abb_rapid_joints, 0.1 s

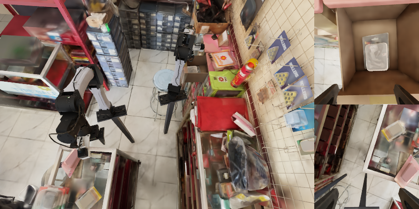R joints -13 76 99 -85 -5 -11, 271 -276 594, 46 -1 -89, -2 -100 0, 92. L joints 149 107 77 -53 22 77, -280 472 352, 11 36 -92, 94 -33 -2, 84. Camera 466 -26 1313, -39 11 -91, 28 96 0
T_ROB_R: MoveAbsJ [-13.3,76.0,99.4,-85.4,-5.2,-11.0], vmax, fine, tool0;
T_ROB_R: g_MoveTo 92.0;
T_ROB_L: MoveAbsJ [148.5,107.4,77.4,-53.1,22.4,76.8], vmax, fine, tool0;
T_ROB_L: g_MoveTo 84.3;

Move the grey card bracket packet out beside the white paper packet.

T_ROB_L: MoveAbsJ [140.5,105.9,77.2,-54.1,14.2,65.7], vmax, fine, tool0;
T_ROB_L: g_MoveTo 85.5;
